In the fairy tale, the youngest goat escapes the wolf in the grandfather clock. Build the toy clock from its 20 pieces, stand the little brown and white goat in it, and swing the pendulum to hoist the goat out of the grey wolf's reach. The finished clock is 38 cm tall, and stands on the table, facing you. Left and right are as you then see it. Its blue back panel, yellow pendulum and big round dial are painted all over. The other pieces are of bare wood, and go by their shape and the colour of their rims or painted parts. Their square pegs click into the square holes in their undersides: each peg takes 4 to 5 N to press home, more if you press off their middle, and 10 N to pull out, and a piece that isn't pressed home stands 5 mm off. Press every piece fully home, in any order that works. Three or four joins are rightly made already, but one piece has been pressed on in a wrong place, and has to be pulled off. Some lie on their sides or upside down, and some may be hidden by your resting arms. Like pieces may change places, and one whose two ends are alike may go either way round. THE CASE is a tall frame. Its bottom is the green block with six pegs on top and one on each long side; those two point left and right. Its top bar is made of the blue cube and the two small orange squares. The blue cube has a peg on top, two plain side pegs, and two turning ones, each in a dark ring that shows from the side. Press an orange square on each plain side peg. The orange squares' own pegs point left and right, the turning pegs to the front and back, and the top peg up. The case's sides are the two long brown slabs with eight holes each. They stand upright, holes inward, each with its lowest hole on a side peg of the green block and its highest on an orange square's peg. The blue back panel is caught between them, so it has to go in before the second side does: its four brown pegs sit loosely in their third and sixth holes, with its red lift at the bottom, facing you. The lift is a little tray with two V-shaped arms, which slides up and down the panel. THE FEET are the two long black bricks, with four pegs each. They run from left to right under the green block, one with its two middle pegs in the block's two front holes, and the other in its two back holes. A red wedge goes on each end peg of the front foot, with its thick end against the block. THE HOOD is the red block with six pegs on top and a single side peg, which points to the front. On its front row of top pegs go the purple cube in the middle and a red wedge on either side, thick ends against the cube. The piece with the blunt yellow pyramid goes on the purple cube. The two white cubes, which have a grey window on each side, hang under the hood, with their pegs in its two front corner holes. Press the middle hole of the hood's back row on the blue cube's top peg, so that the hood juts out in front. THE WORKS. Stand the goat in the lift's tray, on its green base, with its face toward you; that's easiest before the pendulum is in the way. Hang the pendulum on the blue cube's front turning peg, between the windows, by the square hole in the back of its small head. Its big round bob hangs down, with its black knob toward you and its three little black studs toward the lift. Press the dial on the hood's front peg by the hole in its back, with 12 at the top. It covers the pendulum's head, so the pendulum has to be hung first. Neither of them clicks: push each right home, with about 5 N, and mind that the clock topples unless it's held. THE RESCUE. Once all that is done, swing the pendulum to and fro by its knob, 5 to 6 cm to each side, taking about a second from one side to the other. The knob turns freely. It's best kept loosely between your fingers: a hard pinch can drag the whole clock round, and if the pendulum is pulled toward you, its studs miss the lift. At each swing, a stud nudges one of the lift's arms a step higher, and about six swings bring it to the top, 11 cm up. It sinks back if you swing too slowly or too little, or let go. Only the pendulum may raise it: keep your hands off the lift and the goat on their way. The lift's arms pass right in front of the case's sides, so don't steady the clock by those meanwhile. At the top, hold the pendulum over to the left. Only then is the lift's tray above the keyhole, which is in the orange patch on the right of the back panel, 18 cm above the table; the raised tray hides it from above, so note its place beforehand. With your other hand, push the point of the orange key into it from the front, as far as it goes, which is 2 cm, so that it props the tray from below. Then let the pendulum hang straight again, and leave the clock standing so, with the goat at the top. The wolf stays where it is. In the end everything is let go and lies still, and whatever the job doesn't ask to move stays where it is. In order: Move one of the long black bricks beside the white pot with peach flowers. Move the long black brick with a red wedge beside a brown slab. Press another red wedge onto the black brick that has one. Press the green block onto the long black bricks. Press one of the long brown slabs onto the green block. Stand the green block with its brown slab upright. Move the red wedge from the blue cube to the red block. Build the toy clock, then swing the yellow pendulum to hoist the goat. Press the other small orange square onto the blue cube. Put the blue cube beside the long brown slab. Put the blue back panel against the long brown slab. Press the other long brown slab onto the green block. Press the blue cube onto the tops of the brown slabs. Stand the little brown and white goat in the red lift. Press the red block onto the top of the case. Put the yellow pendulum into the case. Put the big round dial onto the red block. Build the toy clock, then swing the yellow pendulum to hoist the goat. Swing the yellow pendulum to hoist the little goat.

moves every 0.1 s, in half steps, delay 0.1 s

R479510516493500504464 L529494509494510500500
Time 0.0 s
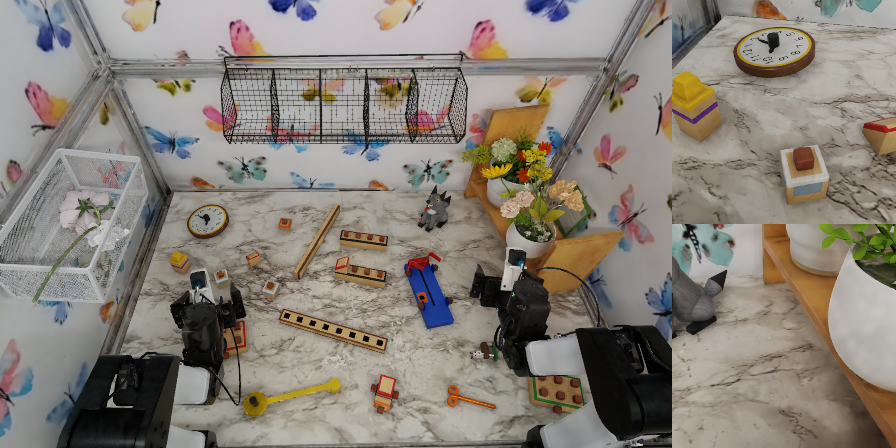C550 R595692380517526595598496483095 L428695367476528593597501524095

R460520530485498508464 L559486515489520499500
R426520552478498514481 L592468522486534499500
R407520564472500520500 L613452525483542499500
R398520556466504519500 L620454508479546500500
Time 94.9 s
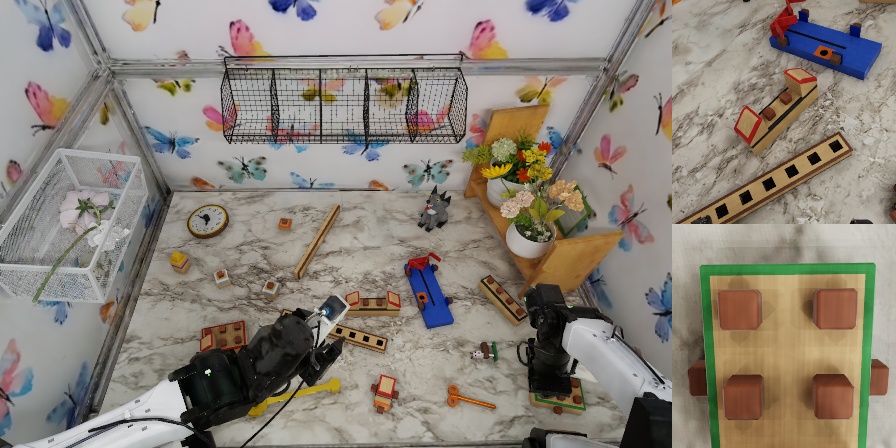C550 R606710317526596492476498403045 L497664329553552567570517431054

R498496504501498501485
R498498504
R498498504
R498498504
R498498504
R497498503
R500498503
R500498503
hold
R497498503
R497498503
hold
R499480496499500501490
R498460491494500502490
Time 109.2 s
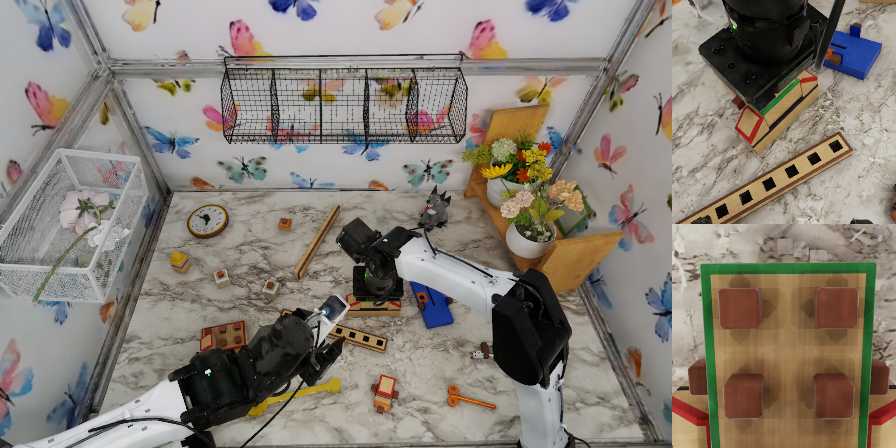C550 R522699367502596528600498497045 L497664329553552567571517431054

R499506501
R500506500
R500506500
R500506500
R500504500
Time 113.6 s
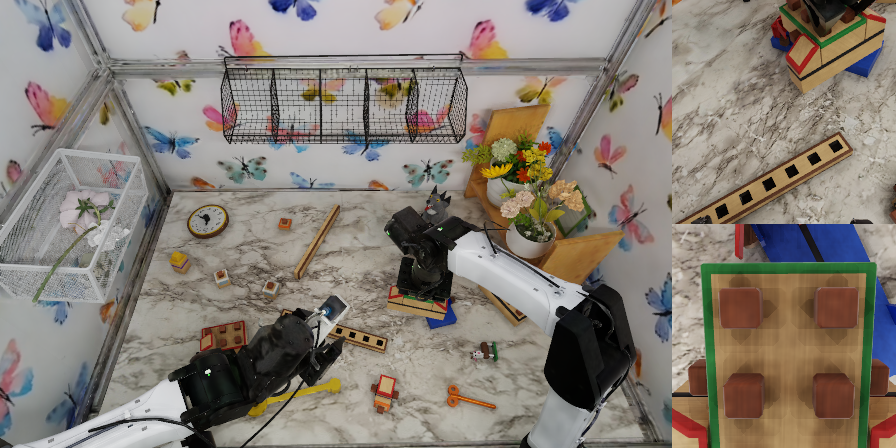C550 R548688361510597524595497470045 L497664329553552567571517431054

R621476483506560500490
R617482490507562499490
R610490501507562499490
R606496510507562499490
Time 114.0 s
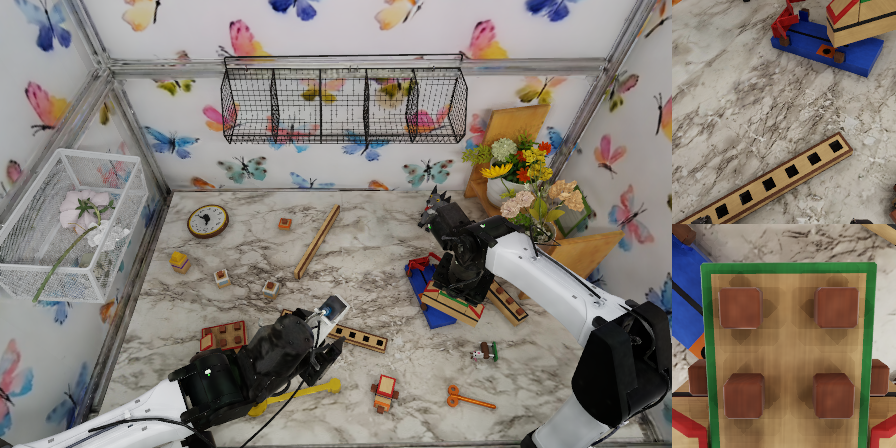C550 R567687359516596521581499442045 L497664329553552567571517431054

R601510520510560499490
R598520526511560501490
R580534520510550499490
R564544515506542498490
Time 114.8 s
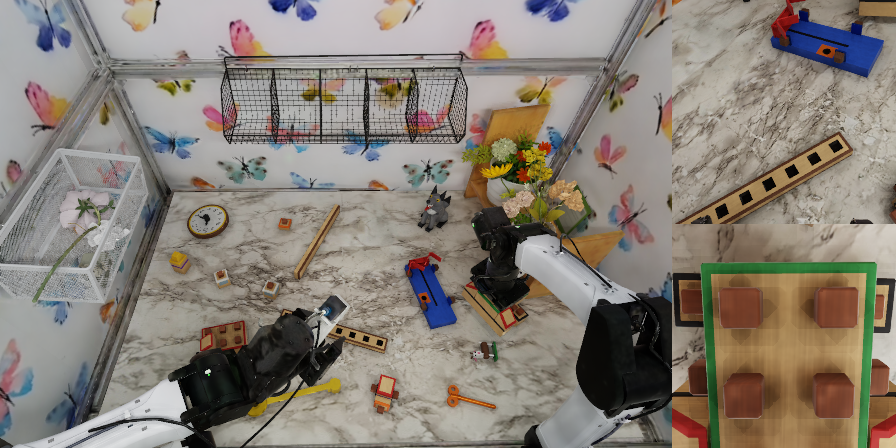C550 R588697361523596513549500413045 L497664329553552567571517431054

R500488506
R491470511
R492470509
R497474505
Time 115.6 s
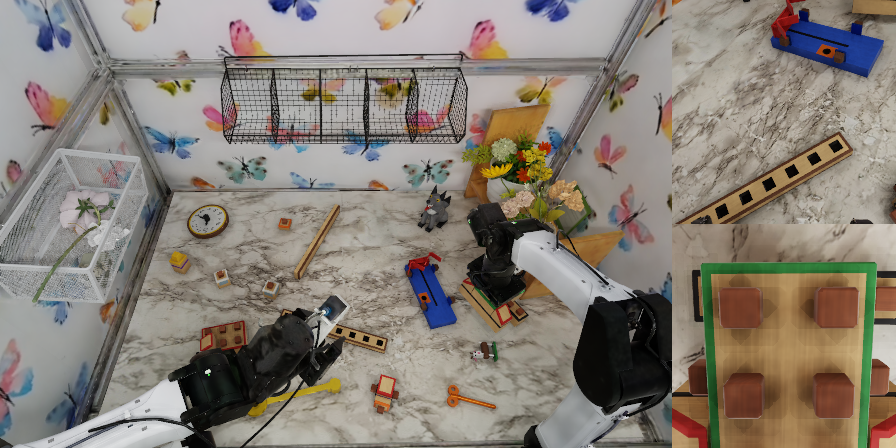C550 R586695363523596514548501412045 L497664329553552567571517431054

R509492498
R509492498
R509492498
R509492498
R509492498
R507492499
R503494500
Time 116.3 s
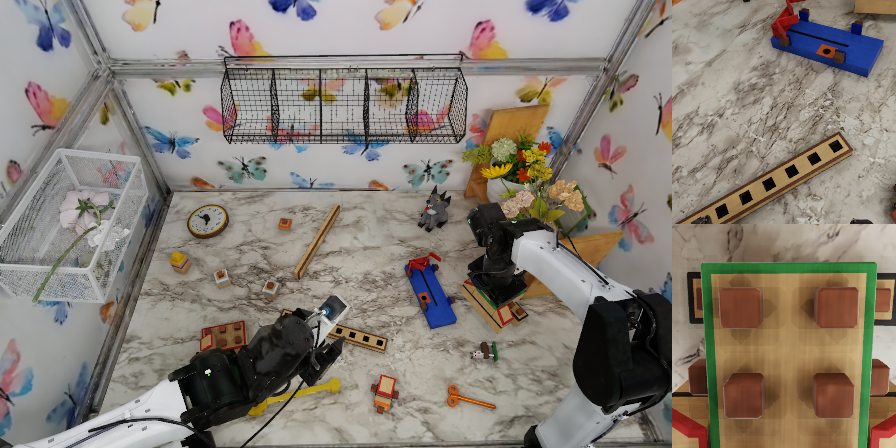C550 R587694362524596513547500412045 L497664329553552567571517431054

R503496500
hold
hold
hold
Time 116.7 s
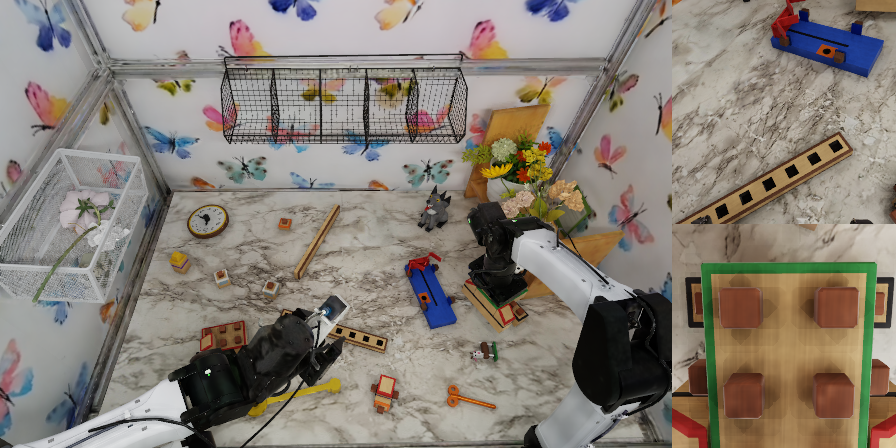C550 R587694362525596513547500412045 L497664329553552567571517431054

hold
R499504501
R497508500
R496512498
R496514498
R497518497
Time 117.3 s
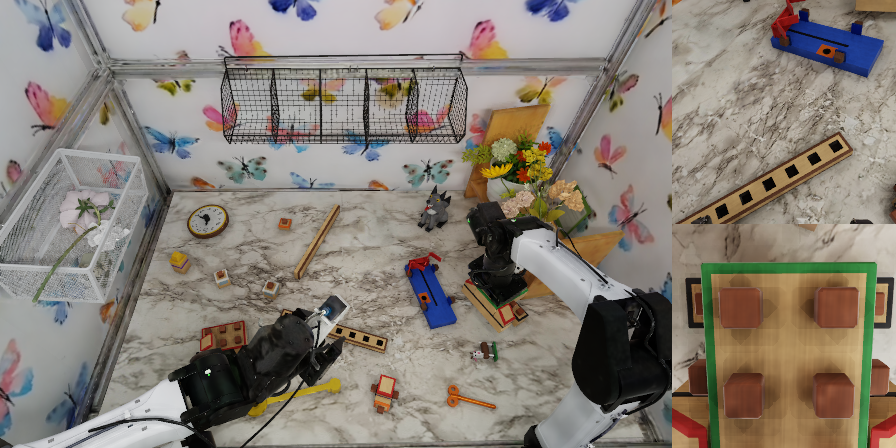C550 R587694362525596513547499412045 L497664329553552567571517431054

R499522496
R498526494
R498528494
R499522496
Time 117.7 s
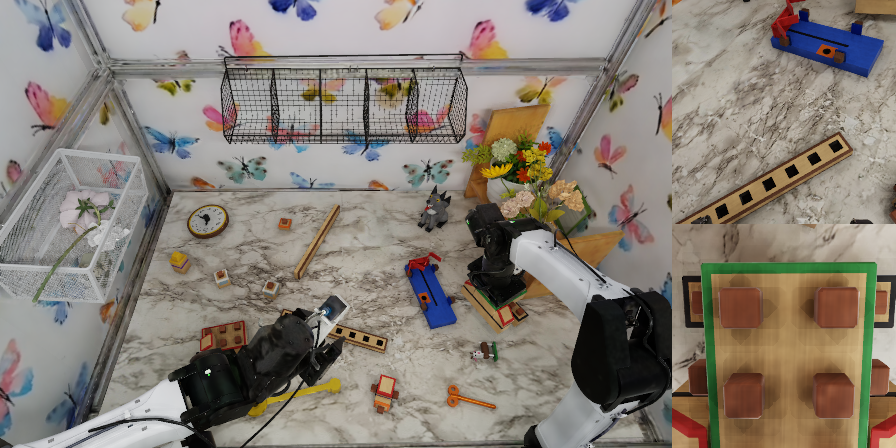C550 R587695362525596512547499412045 L497664329553552567571517431054

R499518496
R499514496
R499514496
R499512496
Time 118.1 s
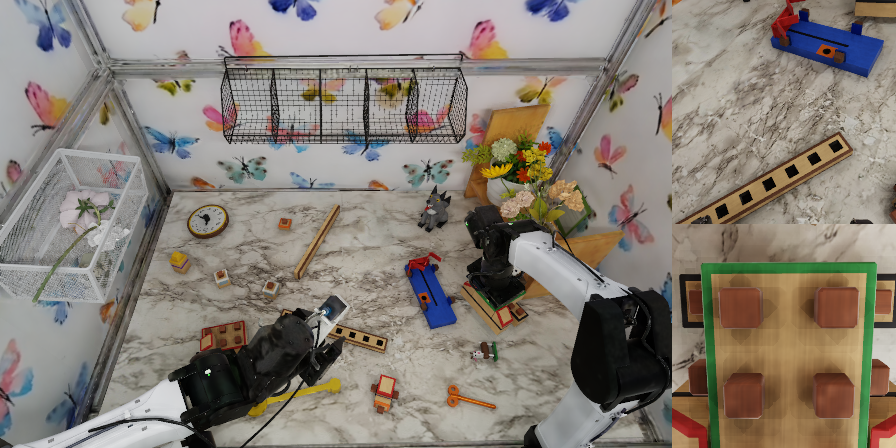C550 R587696362525596512547499412045 L497664329553552567571517431054

R499512496
R500512494
R499512496
R499512496
R499512496
R499512496
R499512496
R500510494
R500508497
hold
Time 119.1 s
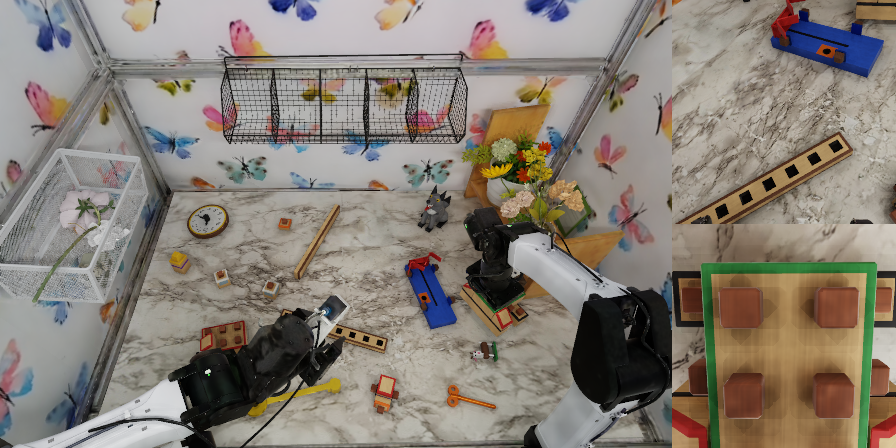C550 R587697362525596512547499412045 L497664329553552567571517431054

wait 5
R503502500
R504502502
R504504502
R504502502
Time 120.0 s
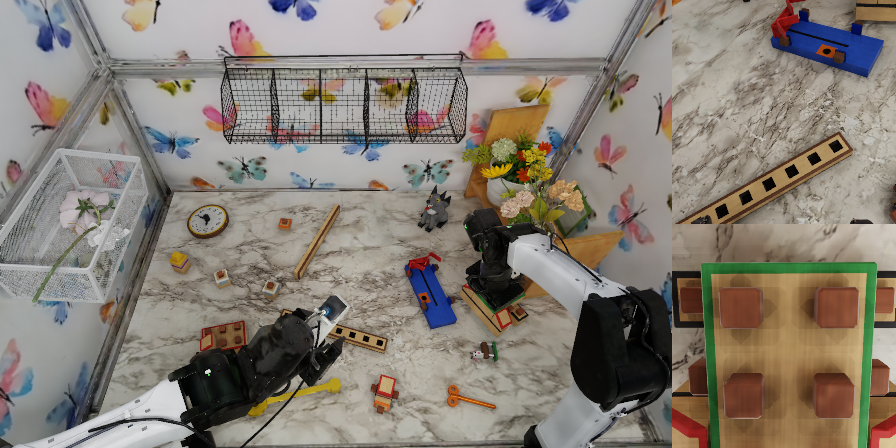C550 R587698362525596512547499412045 L497664329553552567571517431054

R504502502
R504500502
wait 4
R501502501
hold
R501504501
R503506500
R501506499
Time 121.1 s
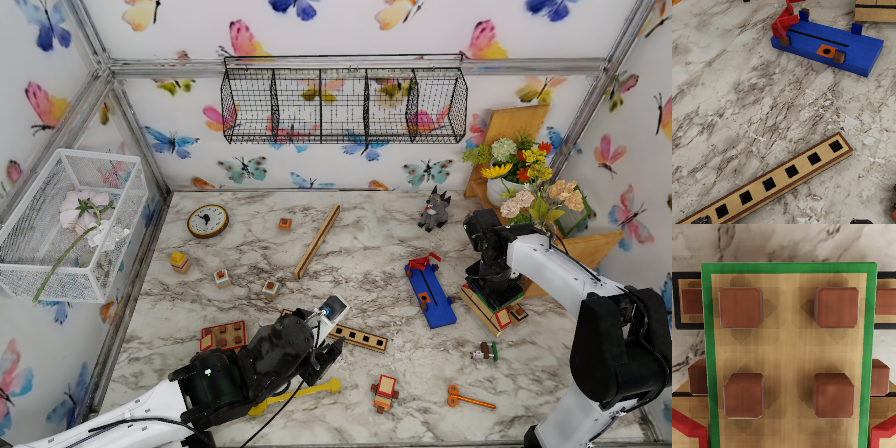C550 R587699362525596512547499412045 L497664329553552567571517431054

R501508499
R503508500
R503508500
R500508500
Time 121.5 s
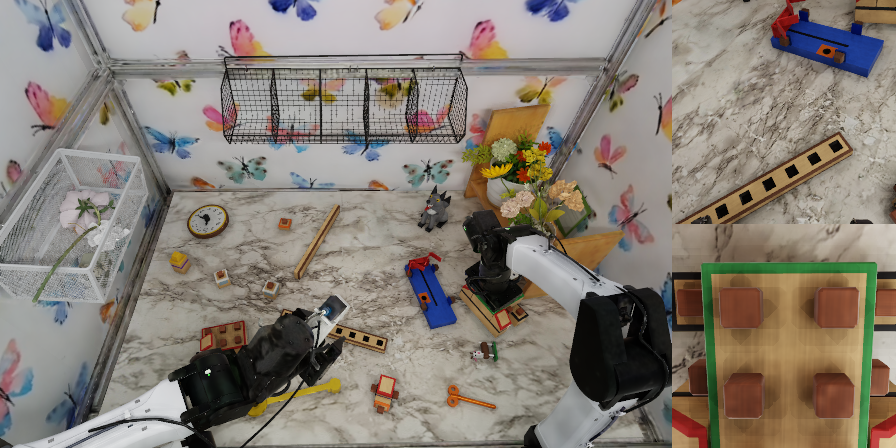C550 R587700362526596512547499412045 L497664329553552567571517431054

R500504500
hold
hold
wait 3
R500502500500500500523
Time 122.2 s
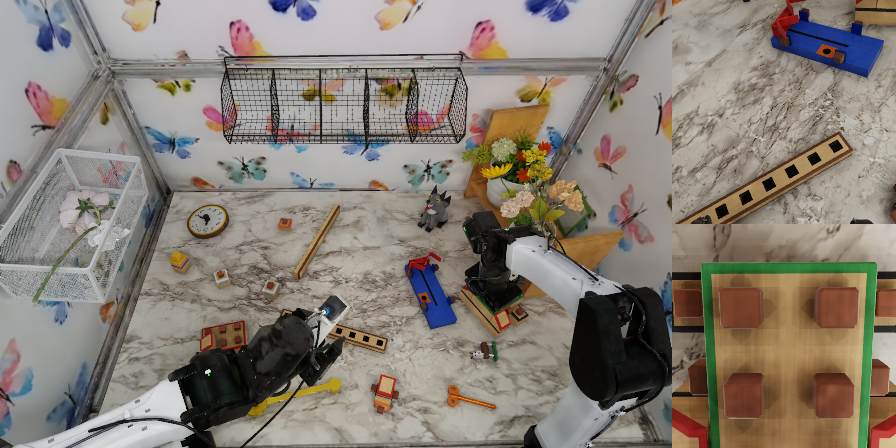C550 R587700362526596512547499412045 L497664329553552567571517431054

R500502500500500500523
R500502500500500500517
hold
R502502496
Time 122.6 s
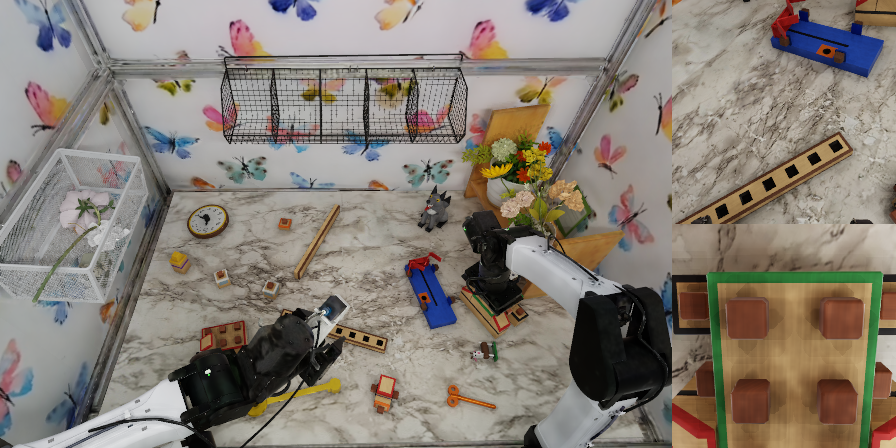C550 R587700363526596513547500412067 L497664329553552567571517431054

R500502494
R500502494
R500502494
R499500496
R500500497
R496482490494500500500
R491464484493500501500
R479440479491500502500
R467424475493500504500
R469436480488488511500
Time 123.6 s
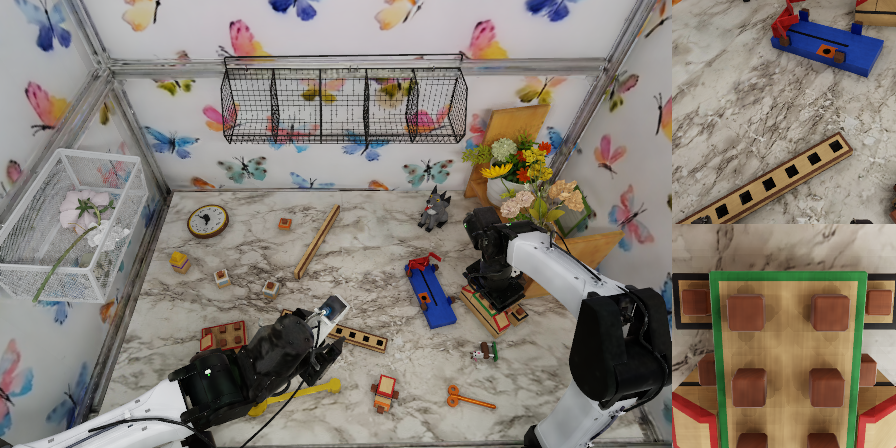C550 R587696362526596511547498412067 L497664329553552567571517431054

R478452482485476516500
R499472490478460520500
R510486499475444523500
R518494508473434524500
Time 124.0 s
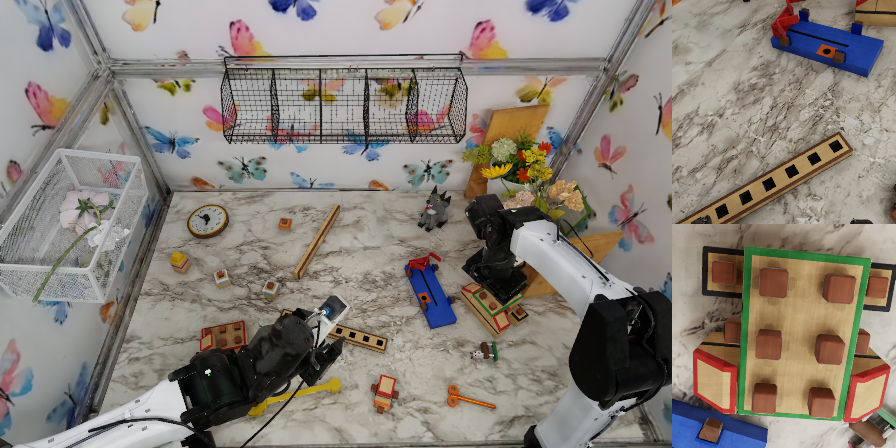C550 R586689362521597509557495418067 L497664329553552567571517431054

R515502511474424525500
R520502520482420524500
R522496528489418523500
R526500541496426520500
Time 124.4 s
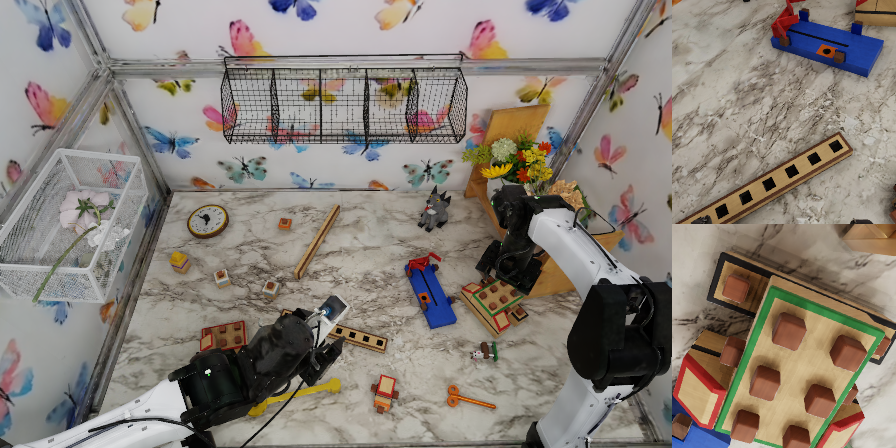C550 R592690366511599503580493440067 L497664329553552567571517431054

R524506551502434514500
R506526522498452513500
R490540495494468511500
R484532488494482511460
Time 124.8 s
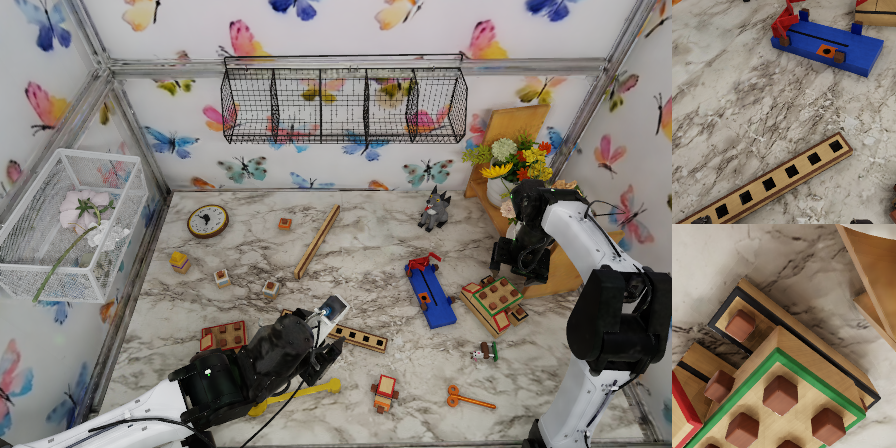C550 R598693370506600502593495464067 L497664329553552567571517431054

R485520492498490510460
R493504501501496510460
R499500501501498510473
R497496500501500510483
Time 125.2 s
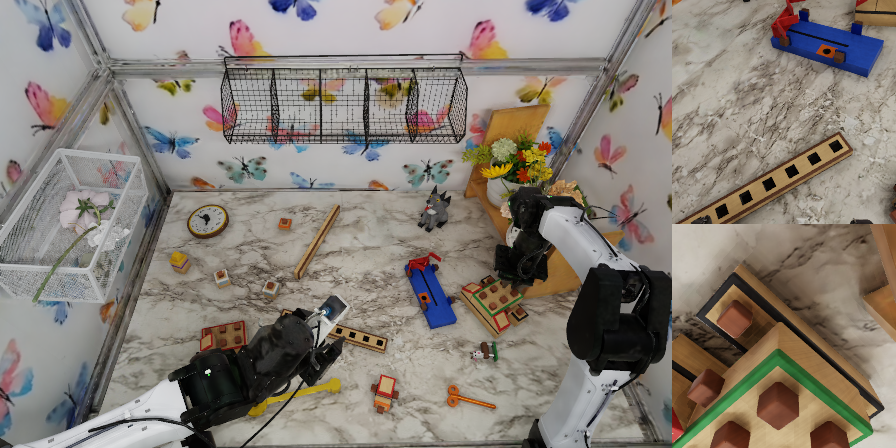C550 R598696369506600500595494470009 L497664329553552567571517431054

R491498502502498509500
R487496503502498509500
R487498503502500509500
R487498501501500507500
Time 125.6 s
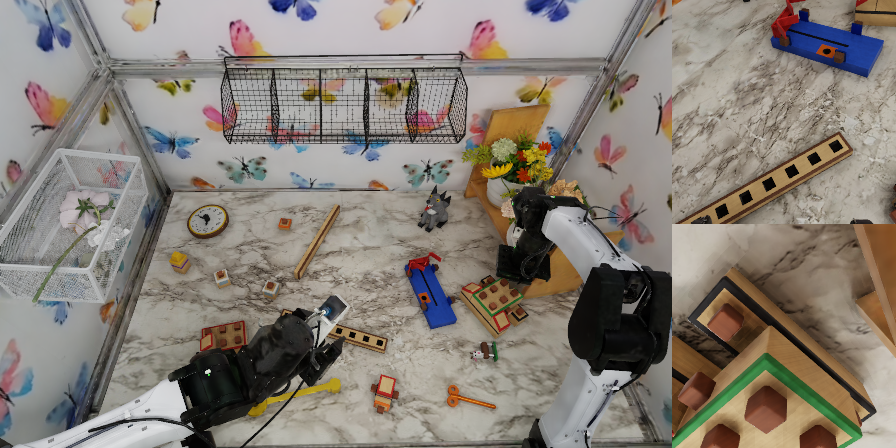C550 R599696369506600500595495470000 L497664329553552567571517431054

R487498501502500509500
R487498501501500507500
R487498501500500508500
R487496501500500508500
R486496502502500509500
R487496503502500509500
R487496503502500509500
R487496503502500509500
R481498503502500506500
R479498503
R477500502503500503500
R476502500504500502500
R477502499
R482500500506502500500
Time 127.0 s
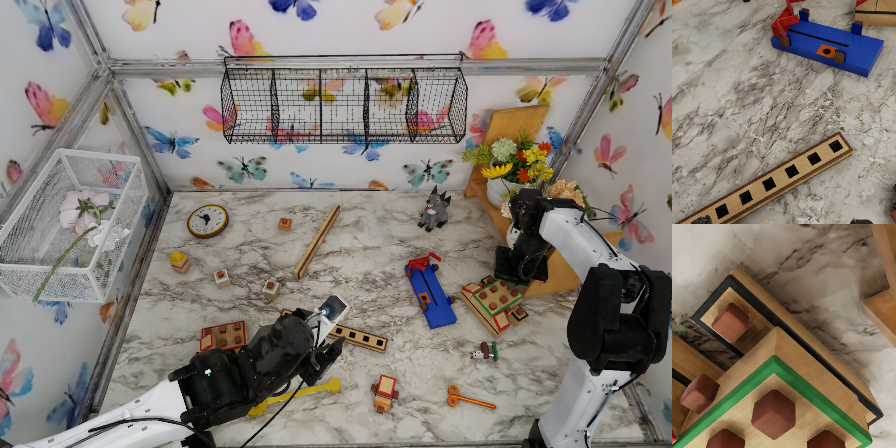C550 R598698368506600500596494471000 L497664329553552567571517431054

R487498503507504499500
R487498503509504498500
R482520492501504501500
R478544482496504504500
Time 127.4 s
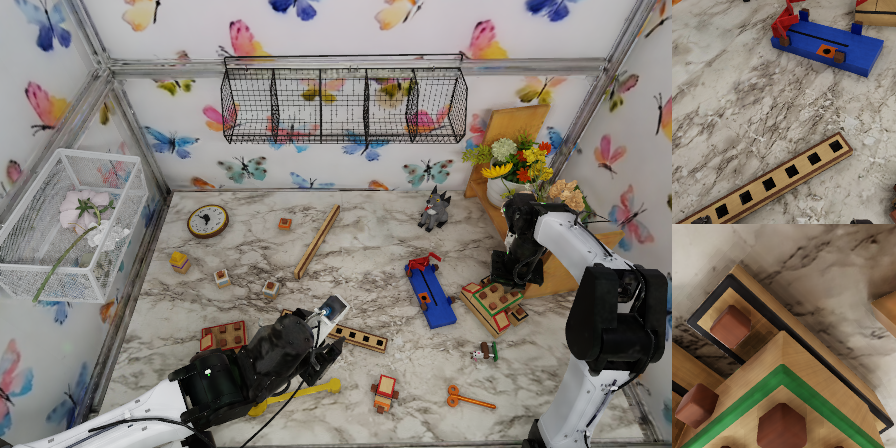C550 R598700368508600500595492471000 L497664329553552567571517431054

R474558467487504506500
R470576452475504508500
R466590434465504512500
R462604416455504516500
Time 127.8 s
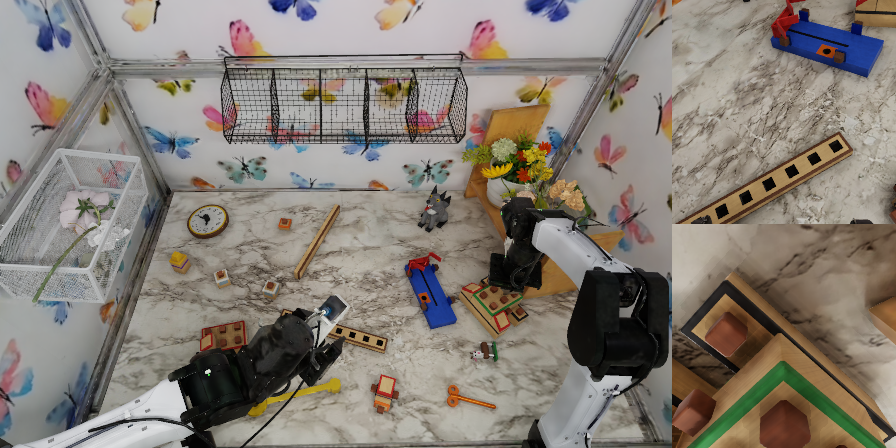C550 R598702368511599504595490471000 L497664329553552567571517431054

R461598420455504516500
R461598420455502516500
R462592421455502516500
R462592421455502516500
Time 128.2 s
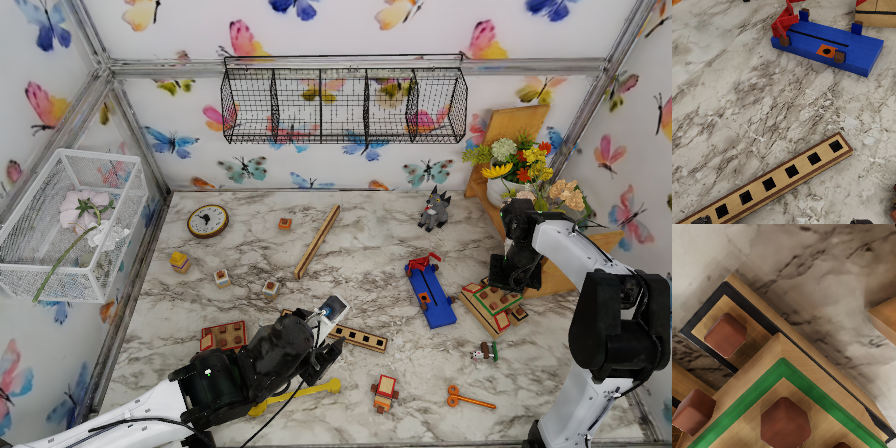C550 R598702368512599505595490470000 L497664329553552567571517431054

R470554454468502515500
R480518486481502512500
R483494502491502511500
R488474519501502510500
R492488509505502509500
R494504500505502509500
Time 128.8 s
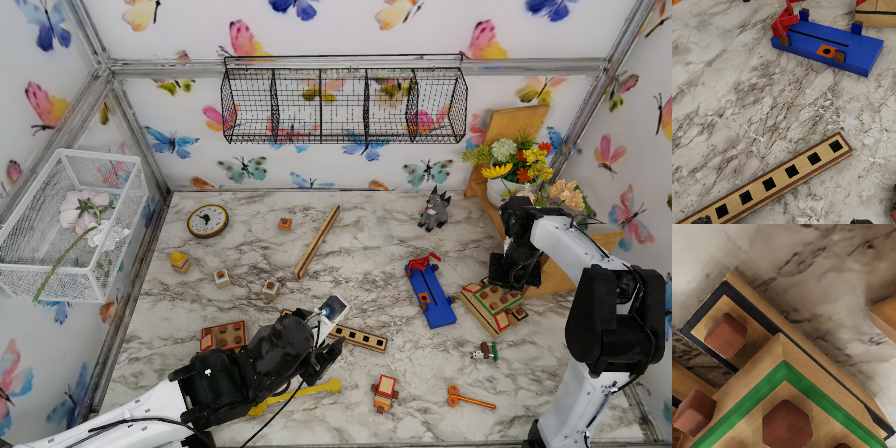C550 R598701369512599502595490471000 L497664329553552567571517431054

R493512493502502509500
R492504494502502509500
R490504495500500508500
R489504494500500508500
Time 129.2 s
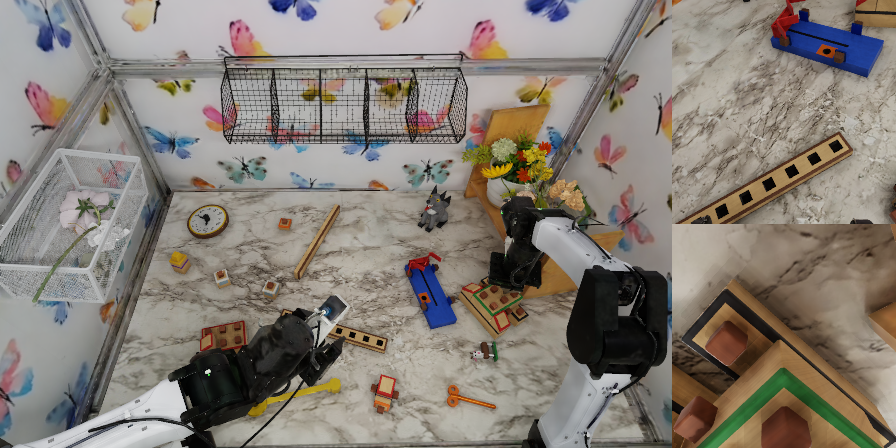C550 R598702369511599504595491470000 L497664329553552567571517431054

R491504492500500508500
R489504491498500507500
R489504491498500507500
R489504491497500508500
R489504491497500508500
R489504491497500508500
R491504492498500507500
R491504492498500507500
R491504492498500507500
R488494487498500507500
R484484482498500507500
R483466481498500507500
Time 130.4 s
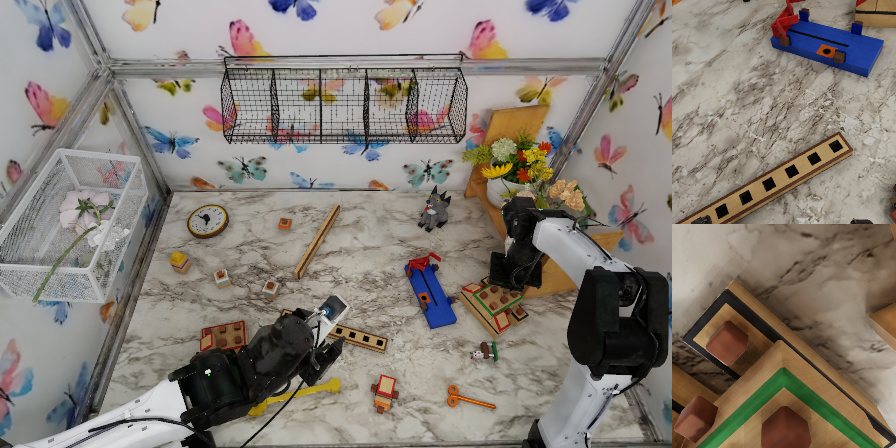C550 R598702369510599505595491470000 L497664329553552567571517431054

R483448481498500507500
R484432485
R485418489
R489436497504502504500
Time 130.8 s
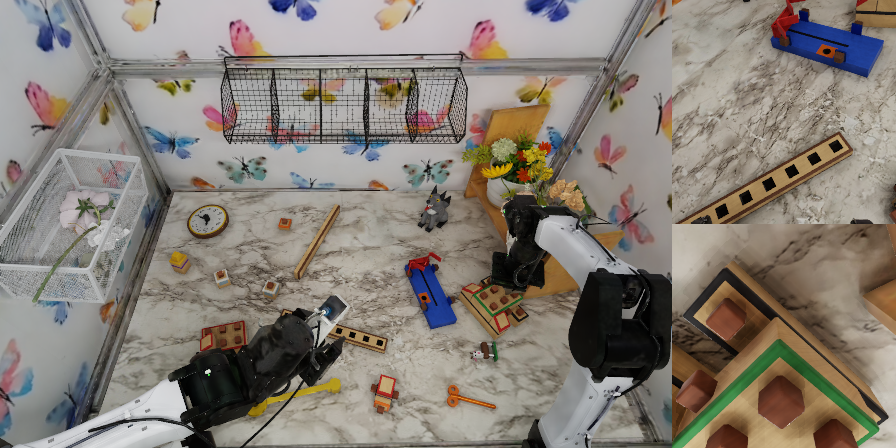C550 R598698367510599502595491470000 L497664329553552567571517431054

R493458501
R496478504
R495484510
R492484512502500506500
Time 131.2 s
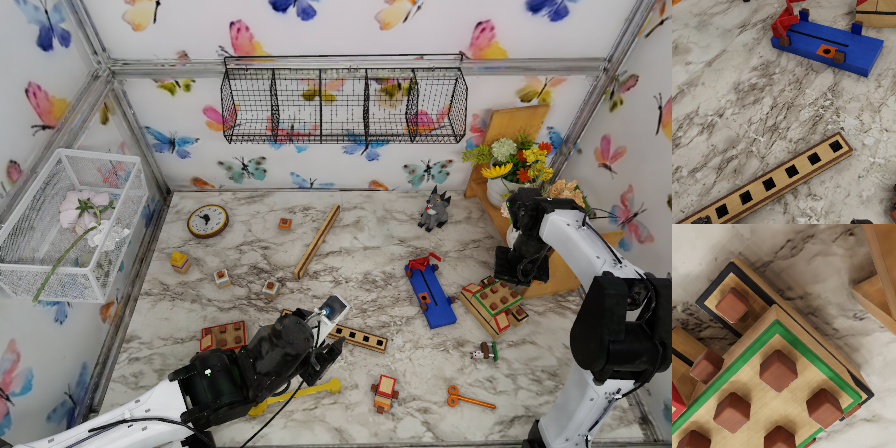C550 R598694367510599503595491470000 L497664329553552567571517431054

R492488509
R493492507
R493494504
R491494505
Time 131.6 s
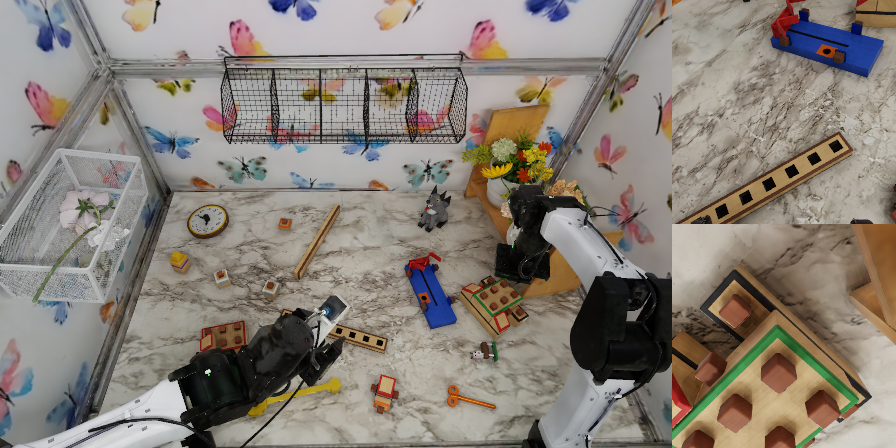C550 R598693368510599504595492470000 L497664329553552567571517431054

R491494505
R491494505
R491494505
R491494505
R491494505
R491492505
R491494505
R493494504
R493496504
R493496504
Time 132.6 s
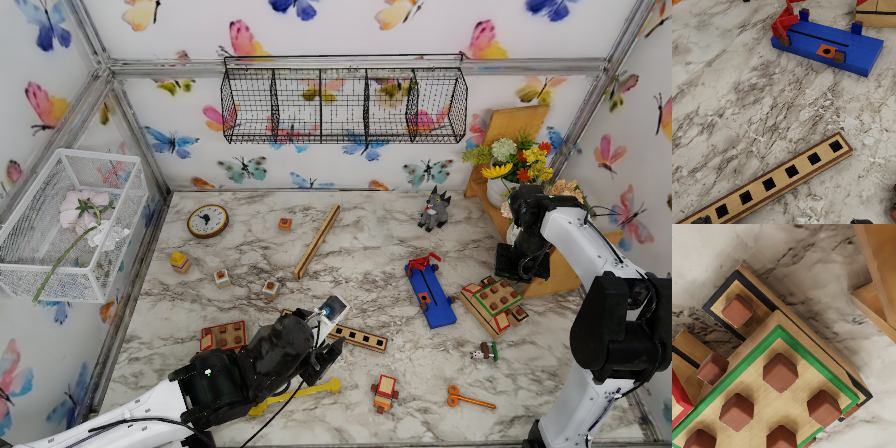C550 R598693368510599504595492470000 L497664329553552567571517431054

R452494503501486507540 L471522494501494507500
R411494502502472509540 L443544490501490516500
R362494510506452513539 L407566483500484524500
R329492521512436516515 L388578482498480531500
R321496528520430520508 L395572484498480531500
